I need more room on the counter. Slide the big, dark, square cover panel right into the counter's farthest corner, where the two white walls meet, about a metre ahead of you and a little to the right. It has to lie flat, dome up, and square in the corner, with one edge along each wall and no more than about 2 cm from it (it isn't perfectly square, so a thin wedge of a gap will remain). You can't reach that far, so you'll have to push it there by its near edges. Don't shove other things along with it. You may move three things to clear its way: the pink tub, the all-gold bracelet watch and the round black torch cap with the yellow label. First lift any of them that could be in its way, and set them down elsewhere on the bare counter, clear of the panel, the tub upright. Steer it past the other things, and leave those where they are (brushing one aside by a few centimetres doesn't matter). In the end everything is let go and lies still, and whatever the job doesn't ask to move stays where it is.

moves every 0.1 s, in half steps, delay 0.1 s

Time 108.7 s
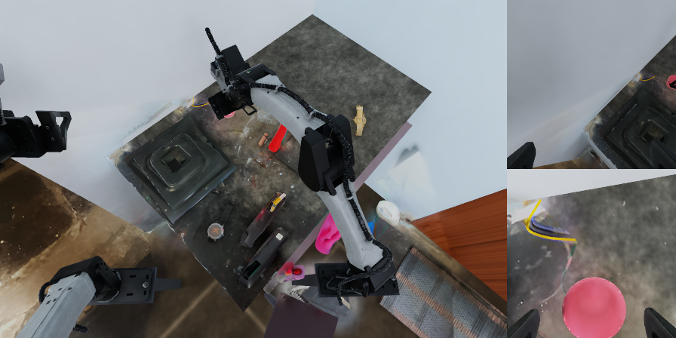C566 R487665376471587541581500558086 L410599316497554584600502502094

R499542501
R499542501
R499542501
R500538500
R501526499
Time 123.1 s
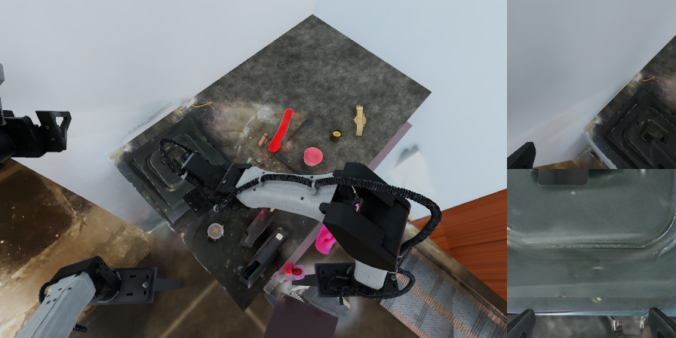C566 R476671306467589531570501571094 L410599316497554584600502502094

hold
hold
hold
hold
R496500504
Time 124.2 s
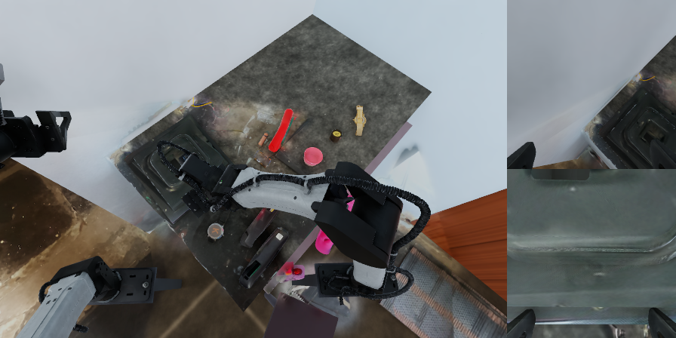C566 R475673307469590532570499572094 L410599316497554584600502502094

R477484520
R479484521
R480484522
R483486522
R483486522
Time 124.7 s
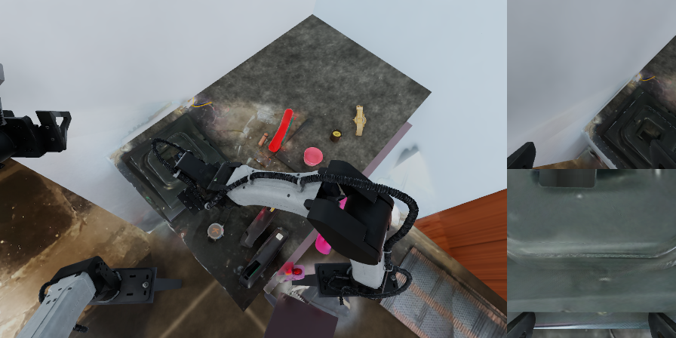C566 R472673309468589532569499572094 L410599316497554584600502502094

R484486524
R484486524499498501500
R486486522
R484486524
R484486524
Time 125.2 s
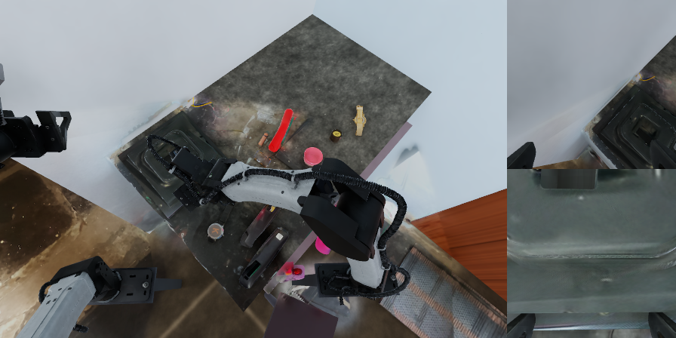C566 R469673311468589533568498573094 L410599316497554584600502502094

R486488522
R488488519
R491488516
R491488516
R490488518
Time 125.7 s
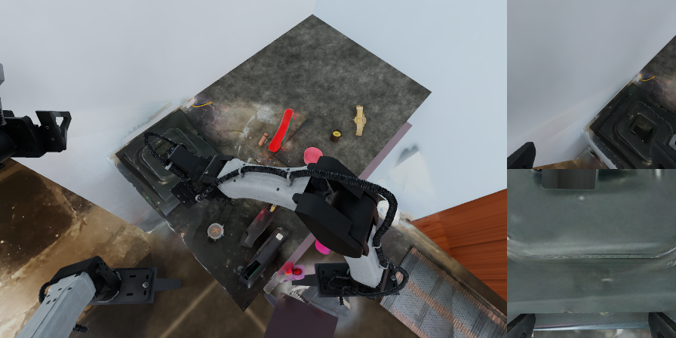C566 R468673313468589533568498573094 L410599316497554584600502502094

R490488518
R490488518
R492488517
R492488517
R492488517
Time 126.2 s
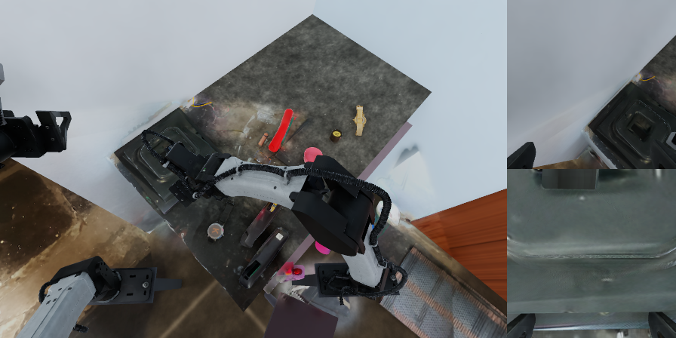C566 R466673314468589533568497573094 L410599316497554584600502502094

R491488516
R491488516
R491488516
R491488516
R492488515
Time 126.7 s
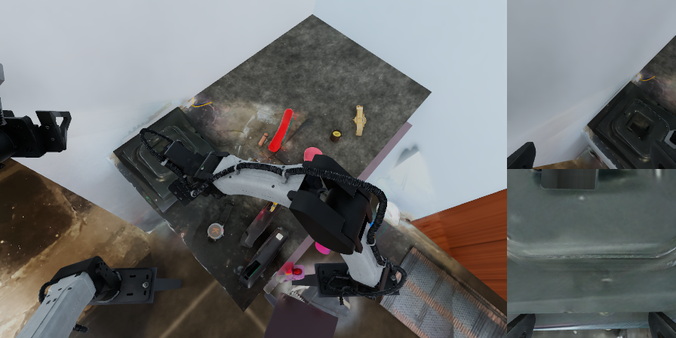C566 R466673315469589533568497573094 L410599316497554584600502502094

R492488515
R491488516
R491488516
R492488515
R491488513500500506500
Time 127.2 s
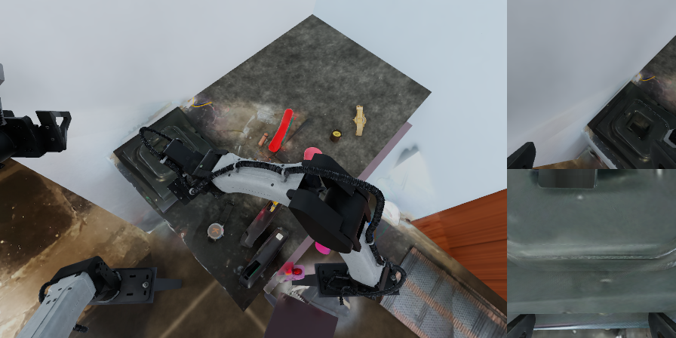C566 R466673315470590531568498573094 L410599316497554584600502502094

R489488512502500507500
R489488512505500507500
R489488512505500507500
R488490511505500507500
R497462503505500507500
R504434496506500505500
R525414499506506505500 L506516500497506500500
R547394502506512505500 L510532498496512502500
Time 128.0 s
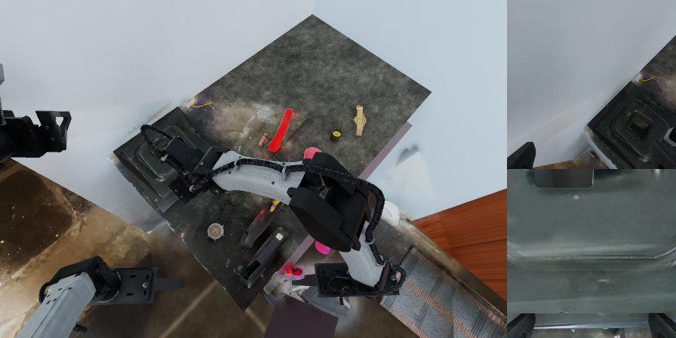C566 R466672315469591529568499573094 L410599316497554584600502502094

R557390500506514505500 L513540498493516502500
R578406500504518501500 L518554498493524502500
R599438494500522494500 L523556499495530503500
R611464492497524489500 L527564497495532503500
R615470498495524488500 L530562500496536504500
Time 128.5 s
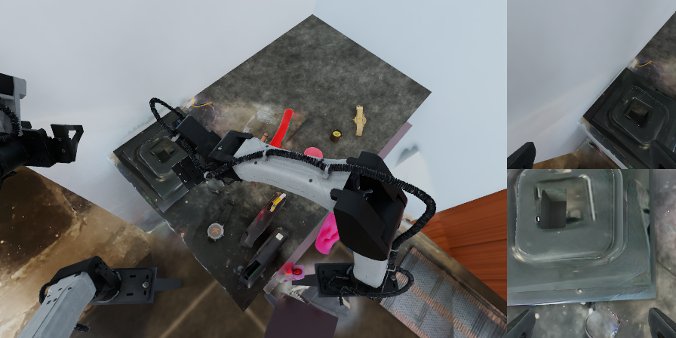C566 R473655320464586537573501568094 L412609315505560580600501493094

R613464502497524489500 L531560501497538506500
R609460501498522490500 L528556501499536504500
R611466505500524492500 L530562503496538504500
R611472508497524492500 L529568504496538504500
R607482507497524492500 L527566503496538504500
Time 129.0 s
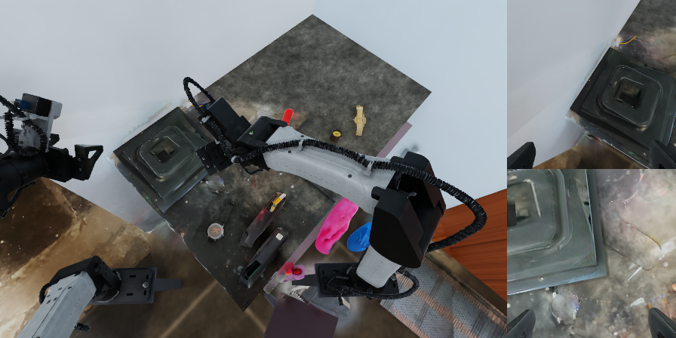C566 R488648327470586542582500558094 L416622313518565573596502474094

R603488511497528492500 L530568500496538502500
R603492511497530492500 L530568500496538502500
R592494508498530493500 L528564498496536502500
R594494512498528493500 L528564498496536502500
R594494515497526495500 L530564497496538502500
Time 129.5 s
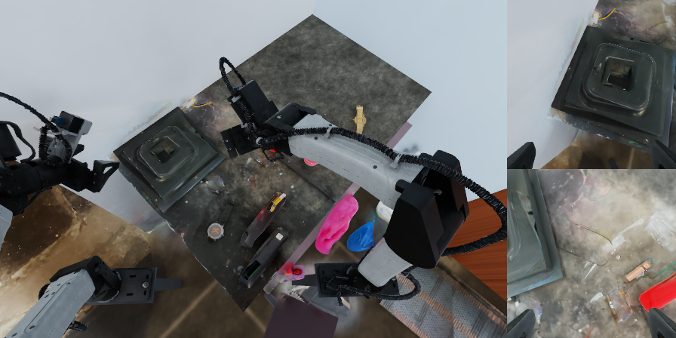C566 R503646337477585547590500544094 L420635313530571564590502455094

R593492516498526496500 L532566497494538500500
R593492519498524496500 L531556495494538500500
R590492516498522496500 L528546496496538499500
R584490517500522497500 L529538494496536499500
R580488518500520497500 L529548494497530497500
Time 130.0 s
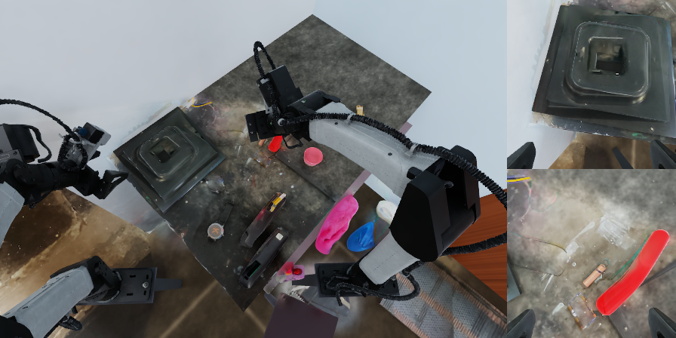C566 R519646347486585550596500528094 L421647313539575553580501440094

R578488521500520497500 L532558494500522494500
R572486521503518497500 L532566494500516494500
R570486527501518499500 L530574497498514493500
R567484533503518497500 L524570503501512493500
R562486536503518500500 L519568506503510494500
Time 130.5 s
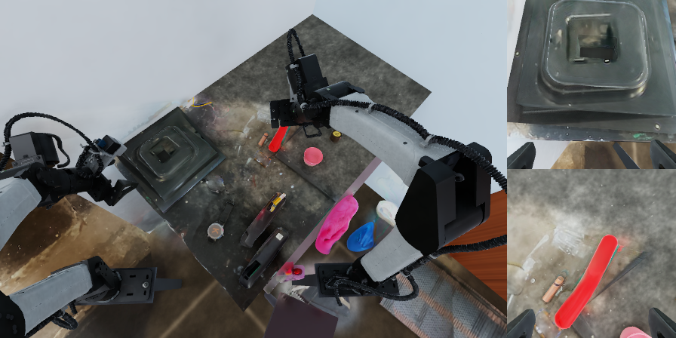C566 R534646355493585552599499515094 L424657312543577547574500433094

R561496533500516497500 L519556503504510496500
R555506528497514497500 L520540505504510496500
R547506523497512497500 L517528505504508496500
R536504516497510497500 L517524499503508494500
R522504506496506499500 L517522493500506494500
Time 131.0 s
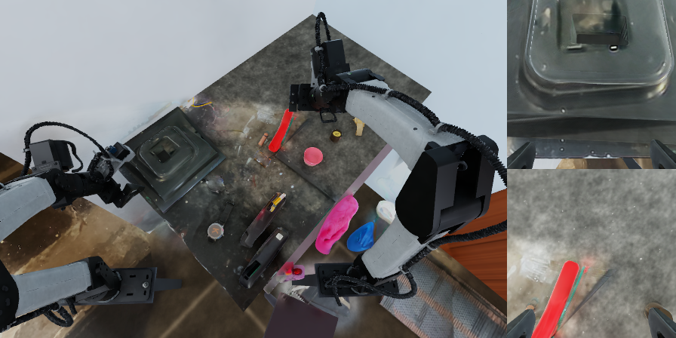C566 R548643366500583556600500501094 L425668314544577547572501431094

R516504501496506499500 L518516489498506493500
R514506496496504499500 L518512489498506493500
R514506496496504499500 L518510486497506492500
R511506497494504497500 L519512485494506492500
R508506497496504499500 L520512483494506492500
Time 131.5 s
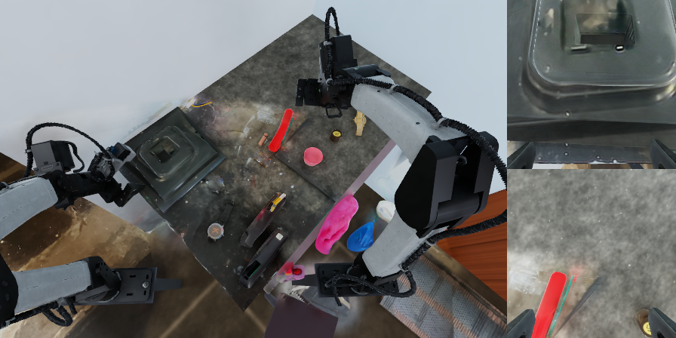C566 R553643370502583556600500496094 L425669315543576548572503431094

R508506494496504499500 L519510485494506492500
R509508492494504497500 L513506488497504495500
R509508492494504497500 L508502494
R504508490494502497500 L505502494
R501508484493502499500 L503500497
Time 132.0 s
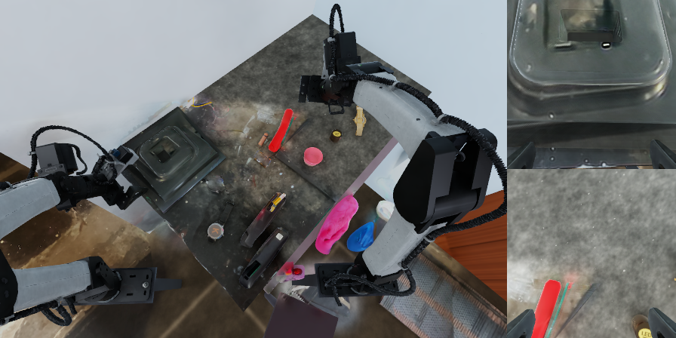C566 R555642372503582557600500494094 L427670313546576546571500429094

R496508483493500499500
R496508483493500499500
R498510482493500499500
R496510480493500499500
R496510480493500499500
R498510482493500499500
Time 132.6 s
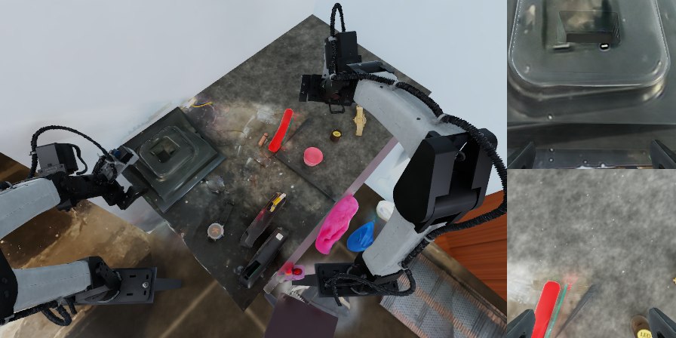C566 R555642372503582557600500494094 L427670313547575546570500429094

R498508485494500497500
R498506487
R500504492
R498502493
R498502496
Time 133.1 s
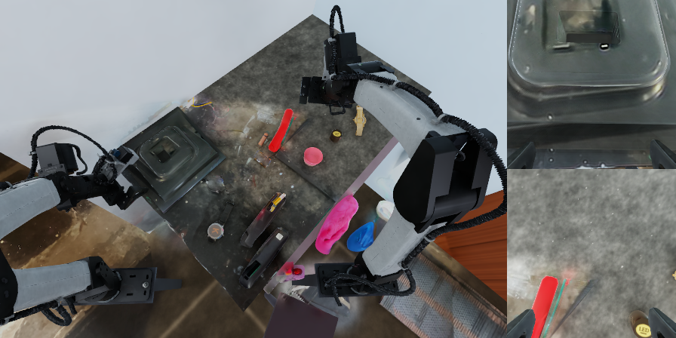C566 R556643371504584555600499494094 L427670313547575546570500429094

R498502496
hold
hold
R503496500
R501494501
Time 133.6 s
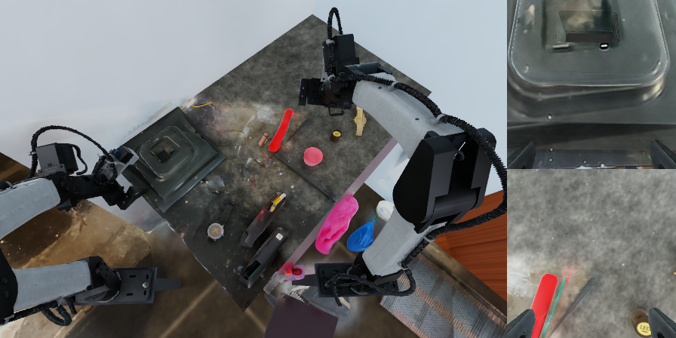C566 R555644370504584554600499494094 L427670313547575546570499429094

R501494501
R501494501
R500494500
R500494500
R500496500
R500496500
R500494500
R500494503
R500494503
R500494503 L506504508
R500494503 L514508515
R499494501 L520510523
R499494501 L519512533
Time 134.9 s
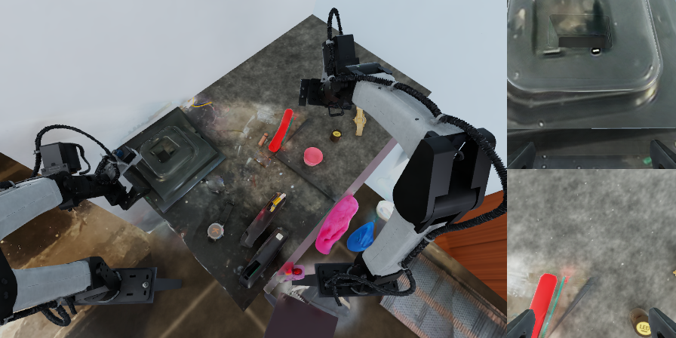C566 R556644370505584554600499494094 L430670313549576544569498428094

R500494503 L521512548504494501500
R499494501 L523506561507494501500
R499496501 L532506572507492501500
R499496501 L540506579506490500500
L541506583504488501500
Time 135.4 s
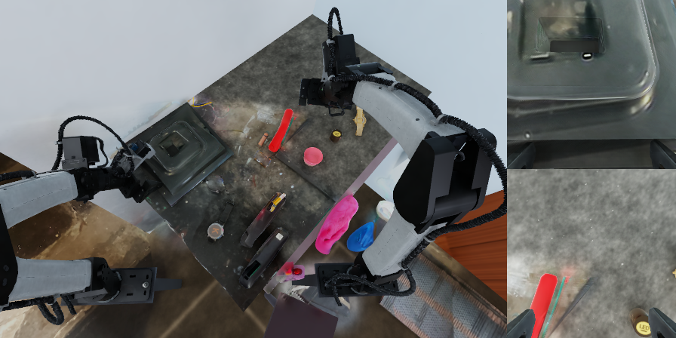C566 R556644370505584554600499494094 L438672319551574544567498425094

L541506583503486500500
L540506584503486500500
L540506584503486500500
L540506584503486500500
L541508583503486500500
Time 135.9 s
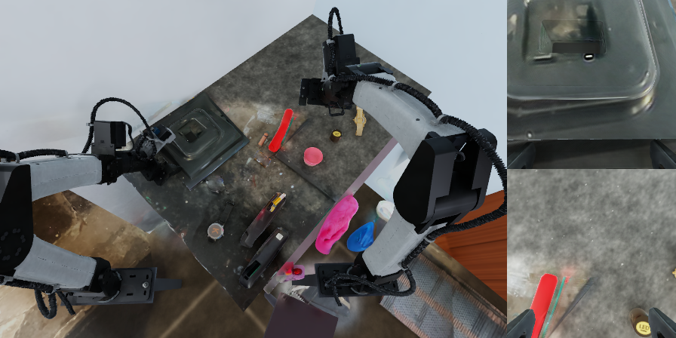C566 R556644370505584554600499494094 L450672332553572545566498425094

L543506584503486500500
L544508583503486500500
L544508583503488500500
L541508580504488501500
L526508564504488501500
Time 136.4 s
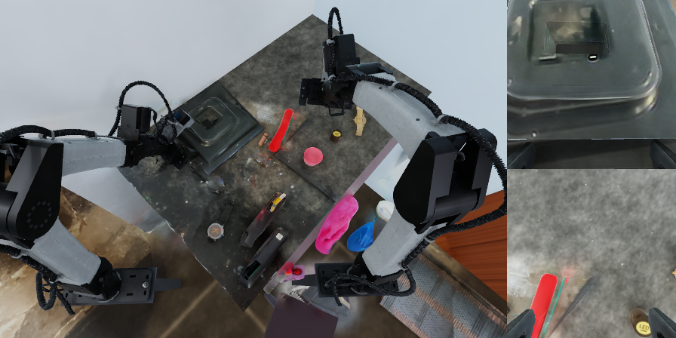C566 R556644370505584554600499494094 L461671345554571546567498425094

L522508557504488501500
L517510553504488501500
L519510554504490501500
L517508550504490501500
L511510542504490501500
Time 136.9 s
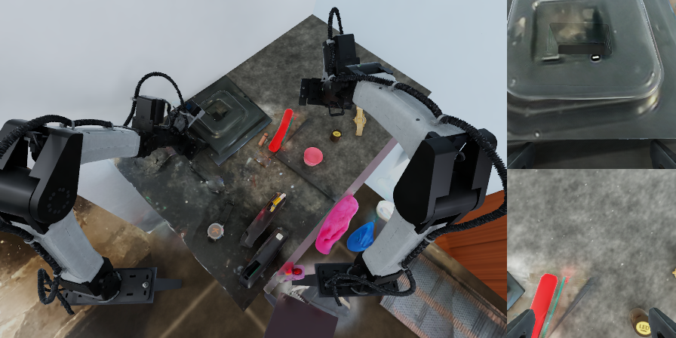C566 R556644370505584554600499494094 L467672352554570547567498426094

L506510538503490503500
L505510537503492503500
L506510538503492503500
L508510536503492503500
L508510534503492503500
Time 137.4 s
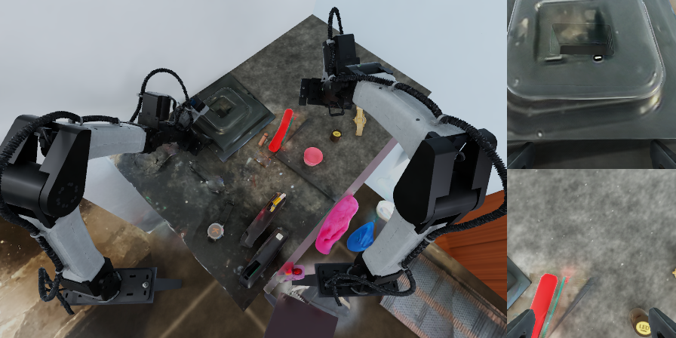C566 R556644370505584554600499494094 L470672355554569548568498427094

L505510531503492503500
L500510527501492501500
L497510524501492501500
L496510523501492501500
L496510523503492503500
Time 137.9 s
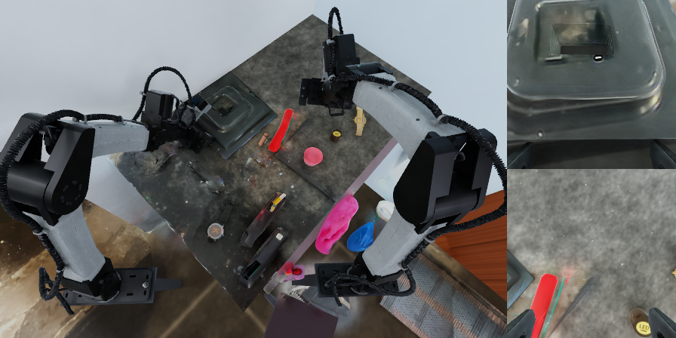C566 R556644370505584554600499494094 L471672357554569548568498427094

L496510523503492503500
L494510519503494503500
L494510513501494501500
L493510510
L495510509
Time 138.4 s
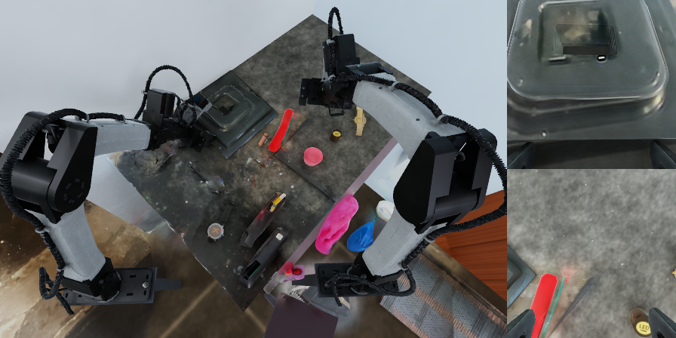C566 R556644370505584554600499494094 L472672359554568550569498428094

L493508505
L493510502
L493508502
L502508513
L513508522500498500500
L526508534503498497500
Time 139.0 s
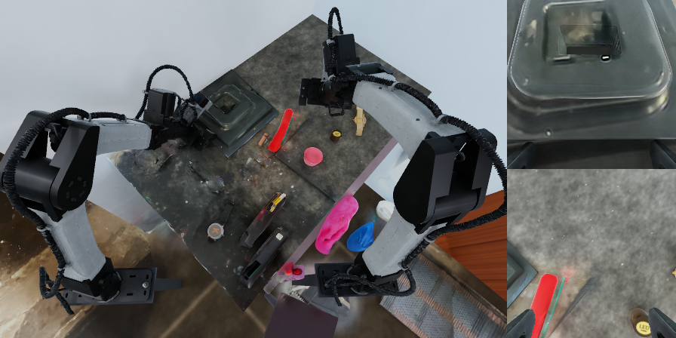C566 R556644370505584554600499494094 L472672361553567551570499428094

L536506535504498496500
L548506543505500494500
L556506548504500493500
L561506552505500491500
L561506552505500491500
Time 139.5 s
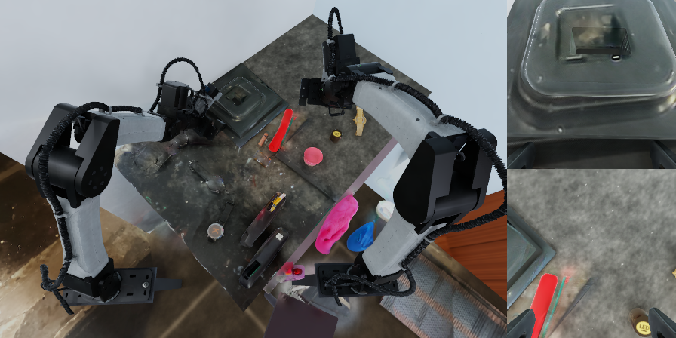C566 R556644370505584554600499494094 L479672370554564555570501429094

L561506549505502491500
L559506551505502491500
L556508545502502491500
L555508544502502491500
L553508540501502493500
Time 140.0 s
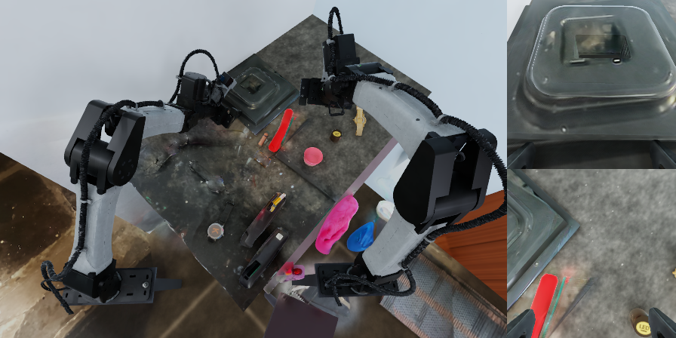C566 R556644370505584554600499494094 L492672384558555559571501429094

L550508537503502494500
L546508533500502494500
L544508532500502494500
L541510529500502494500
L541510526
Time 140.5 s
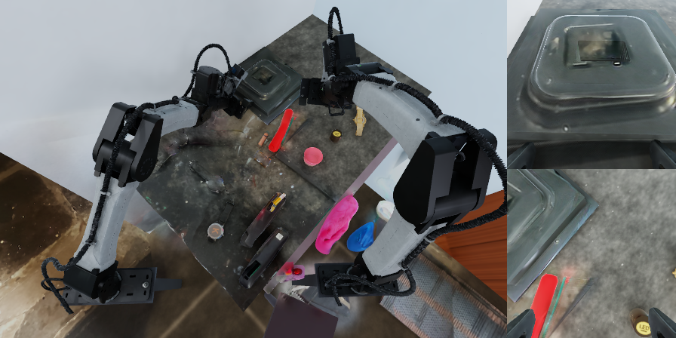C566 R555644370505584554600499494094 L501672394561549562571501430094

L538510523500502497500
L537510522
L526512510
L523512507497502500500
L520512505
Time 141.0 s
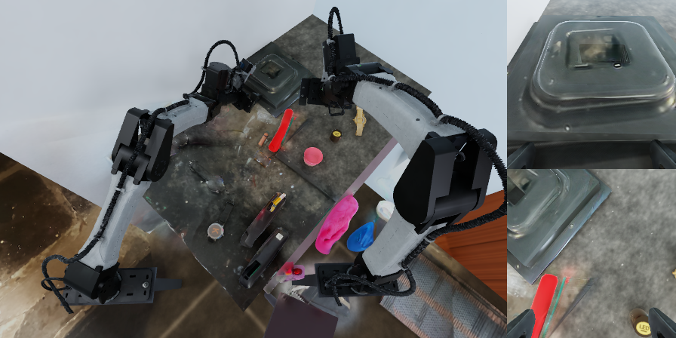C566 R555644370505584554600499494094 L508672401562545564571501430094

L520510507497504500500
L519512506
L519512503497504500500
L517512502
L516512501
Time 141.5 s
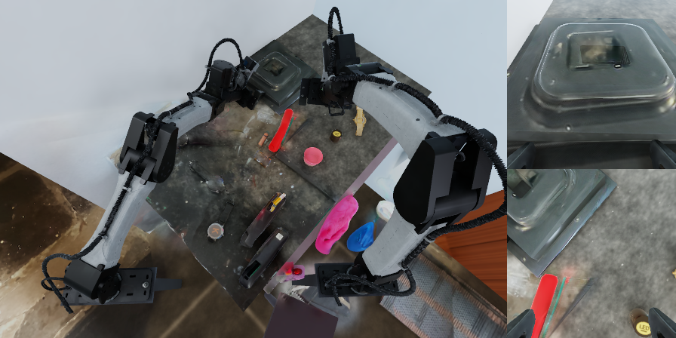C566 R555644370505584554600499494094 L511672404563543565571501430094

L516512501
L517512499496504502500
L511512497
L509512492496504502500
L507512490495504503500
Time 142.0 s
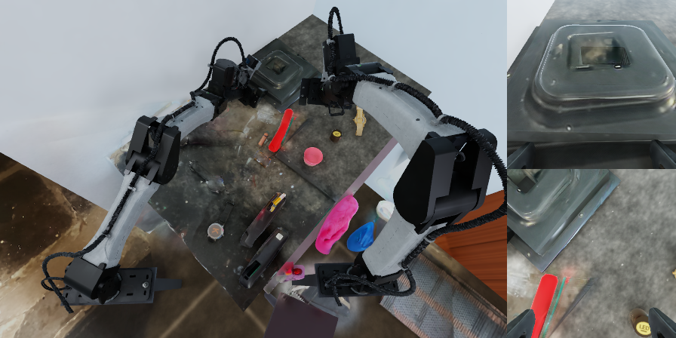C566 R555644370505584554600499494094 L512672406563542565571501430094

L507512490495504503500
L507512490495504503500
L507514490496504502500
L507512490
L505512491
L505512491
L505512491
L504512493
L504512493
L504512493
L504512493
L504510493
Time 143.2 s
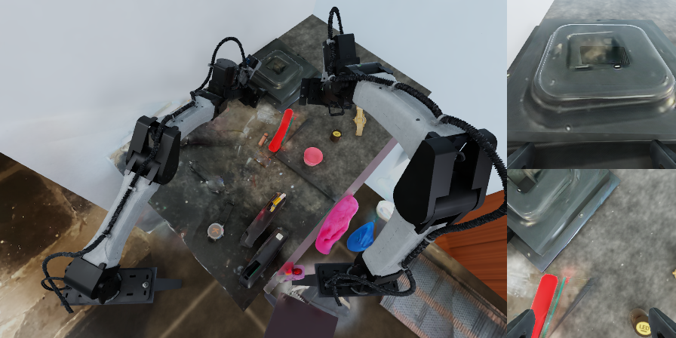C566 R555644370505584554600499494094 L513672406563542565571501430094

L503510494
L503510494
L503510494
L503510494
L503510494
L503510494
L501510496
L503508494
R500500500500500500490 L501490493
R500500500500500500490 L498472493
R500500500500500500495 L486448480496500502500
L477424466495500503500
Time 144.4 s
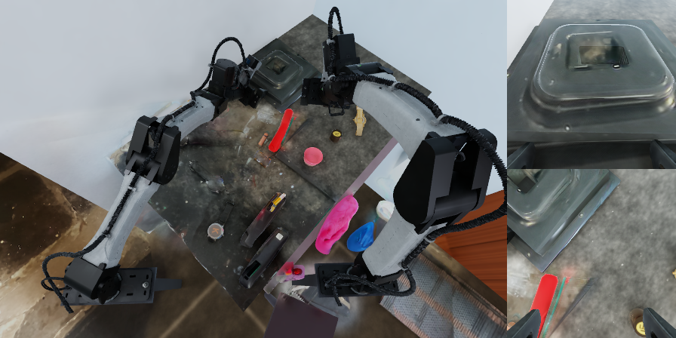C566 R555644370505584554600499494084 L513672406563543564571501429094

L476422473
L462416471499498501500
L449400470506496500500
L446396473507494498500
R485508514499502501500 L441386479511494497500
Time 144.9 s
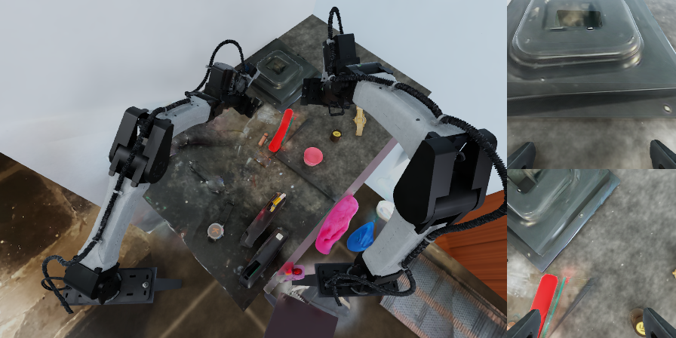C566 R555644370504584554600499494084 L509673393561556556569497428094

R469514529499504501500 L437378481515494495500
R466522532497506500500 L441376488518494495500
R458556535489508498500 L439368491518492495500
R458586535480510495500 L433360497522492493500
R473586521478510494500 L444362512525492493500
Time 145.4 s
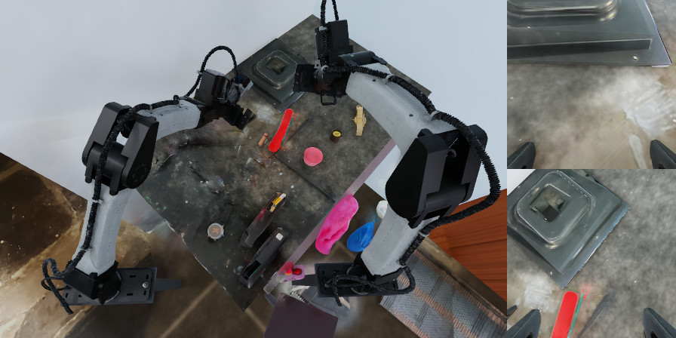C566 R549637377502579561600503493084 L502673380559563550569494428094

R492576500480508493500 L459362533531494490500
R511562485481506491500 L477364549535494488500
R505560497483508492500 L472368537533496490500
R481570515483508492500 L456360517531496493500
R481570515483508492500 L457358521532496491500
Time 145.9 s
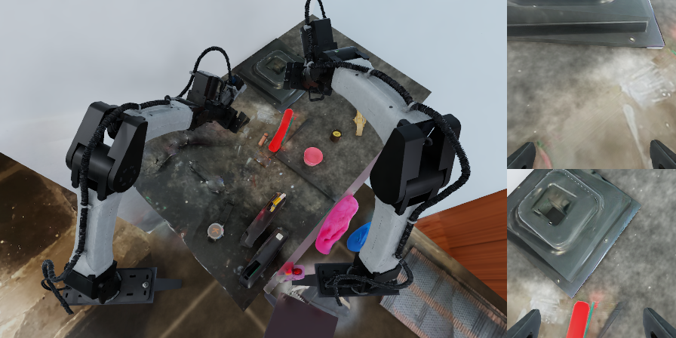C566 R544641382504580560599503490084 L497672374556568548570492429094

R489576501480506493500 L467354537536494489500
R506576481478504491500 L477360552539494487500
R496576502478508491500 L463366529533496490500
R484578515480508493500 L456366517532496491500
R485578511481506491500 L460360526535496491500
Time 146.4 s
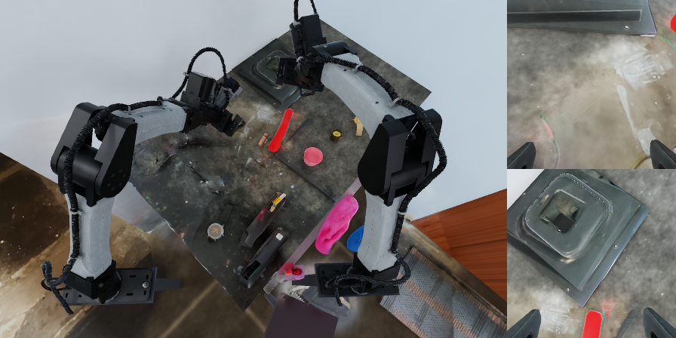C566 R539642387504580560599504487084 L493670369555570546570492429094

R498582487477504490500 L474358544538496488500
R494592495477508490500 L463360529535496491500
R478600518478512491500 L447364506529494494500
R480600514478510491500 L451364510529494494500
R492600491475506489500 L465364530535496491500
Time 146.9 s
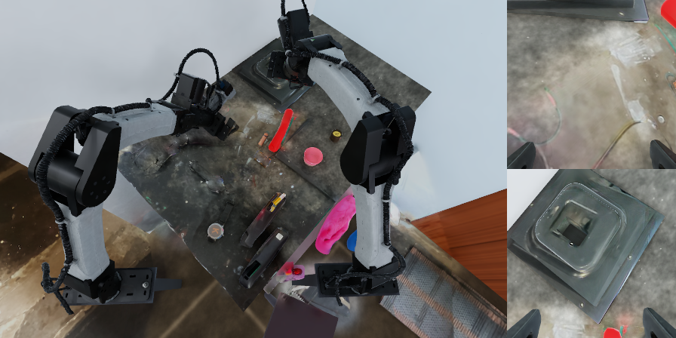C566 R533644393505580560599506485084 L488666363553572545570492429094

R505594480474506487500 L471374536535496491500
R507598490480506490500 L465388525531496493500
R504614496481506488500 L460386518529496494500
R505630488480504490500 L463376523531496493500
R504628490481502488500 L468374527534496492500
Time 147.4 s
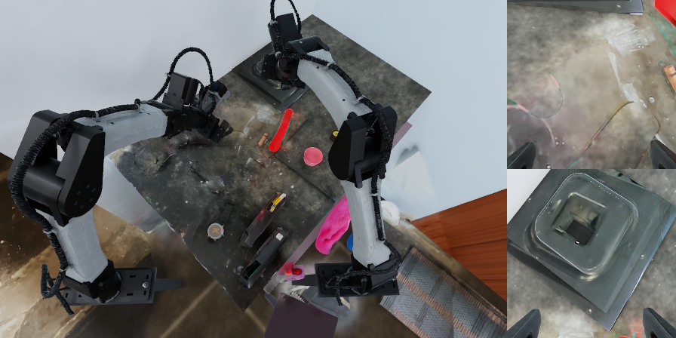C566 R530650394507582557598504482084 L484663359552573544571492430094

R505618491484502491500 L471380530532496491500
R507612493484502491500 L475390534532496491500
R509610490484502491500 L478394539532496491500
R511610485484502491500 L481396542533496490500
R512610484482502490500 L481394542533496490500
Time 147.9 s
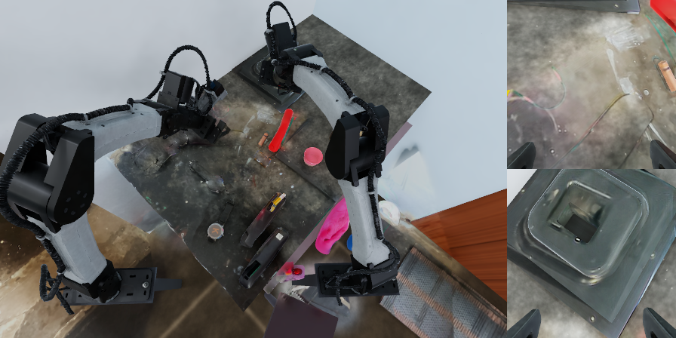C566 R529655395507582557598504482084 L482661358551574544571492430094

R512608484482502490500 L483394543533496490500
R511602485484502491500 L481392545535496488500
R512600484484502491500 L487396542533496490500
R512600481482502490500 L496414534529498491500
R512594481482502490500 L507442525522500493500
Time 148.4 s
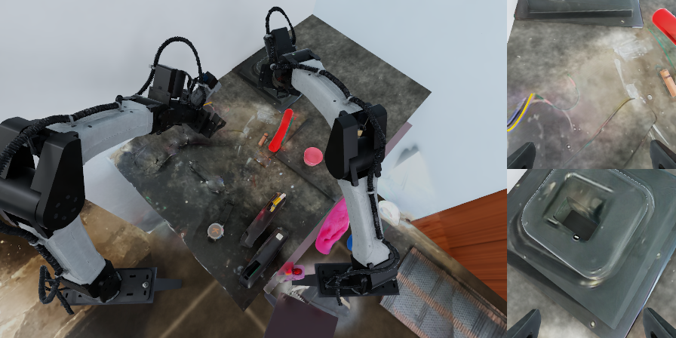C566 R529659395507582557598504482084 L479653360552570549572496431094

R512592481482502490500 L508468518514500496500
R513592479482502490500 L505486512507500498500
R513592479482502490500 L503492508
R512584481484502491500 L503494505
R508556485488502495500 L503494505
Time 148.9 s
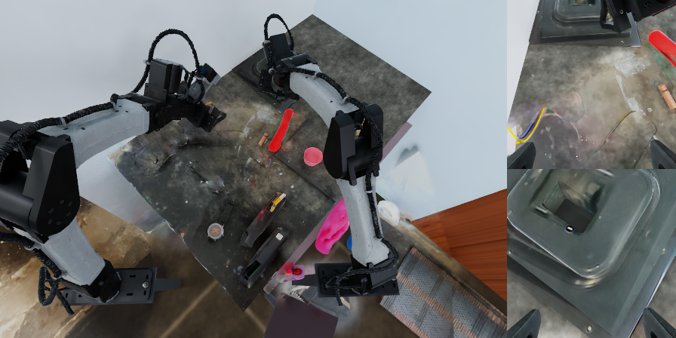C566 R530666394509584554598501482084 L480648362553565554572499430094

R504520493 L502496504
R501494501 L502496504
R500488503
R500488503
R499488501 L501506499
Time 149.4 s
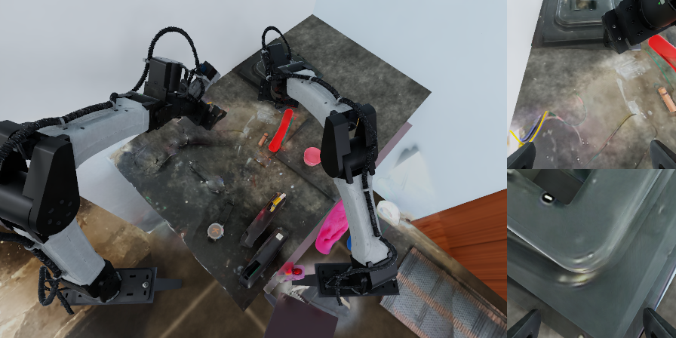C566 R531672392511586550598498481084 L480647363554564555572500430094

R500488503 L500506497
R500488503 L499506499
R500488503 L499506499
R499488501 L499506499
R499490501 L499506499
R500490503 L499506499
R499490501 L499506499
R499490501 L499506499
R500490503 L499506499
R499490501 L500506500
R499490501 L499504499
R499490501 L499504499
R499490501 L499504499
R501496511 L500504500
R500500521 L500504500
R507504528504500498500 L500504500
R517524523 L499504499
R531558517497500492500 L500504500
R541568523498500490500 L500504500
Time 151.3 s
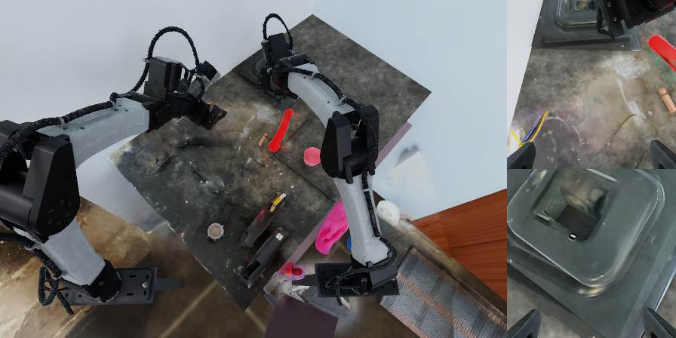C566 R529664397508582556598503481084 L480647363554564555572500430094

R553568537504502490500 L500504500
R562574545507502490500 L499504499
R565580545508500488500 L499504499
R563582546509500487500 L499504499
R559578548512500487500 L499504499
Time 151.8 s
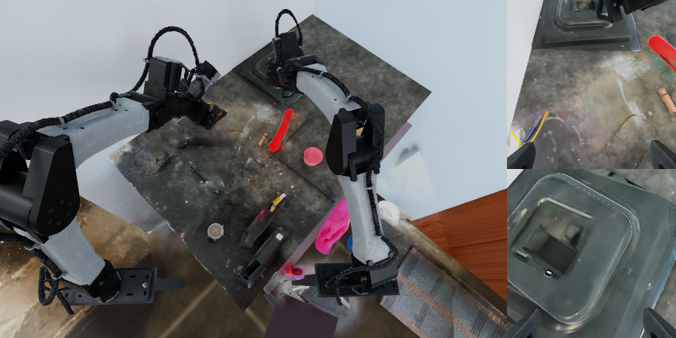C566 R537664404511577563598503479084 L480647363554564555572500430094

R557570551516500488500 L500504500
R555570552518498486500
R559572551518500486500
R560570553518500486500
R561572552518498486500
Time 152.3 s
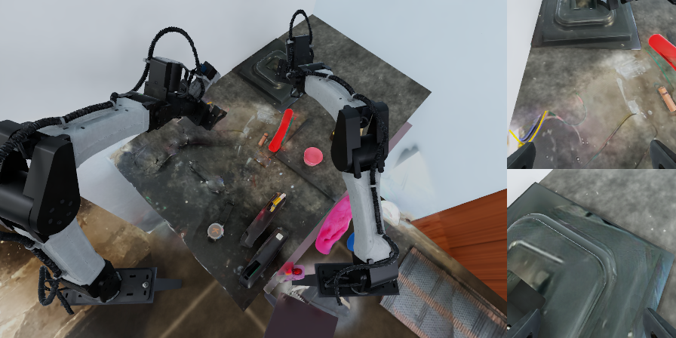C566 R546664414515566574597503478084 L480647363554564555572499430094

R561572552518496486500
R562572550518494486500
R562574548518494486500
R556574545516492488500
R540576530509492490500
